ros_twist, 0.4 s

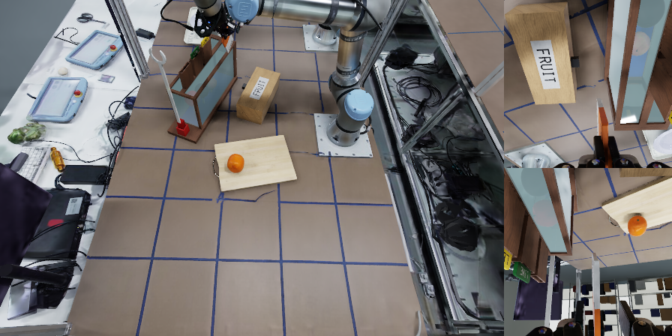R 524 146 382, 32 80 -52, -93 36 -1, 34. L 554 215 399, -17 -47 -87, 93 -36 1, 6. Camera 457 1128 1017, -2 -49 -87, -100 -2 4

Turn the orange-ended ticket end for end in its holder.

right_twist: {linear: {x: -0.003, y: -0.010, z: 0.007}, angular: {x: 0.00, y: 0.00, z: 0.00}}
right_gripper: {position: 0.034}
left_twist: {linear: {x: 0.179, y: 0.143, z: 0.037}, angular: {x: 0.82, y: -0.30, z: 0.00}}
left_gripper: {position: 0.000}
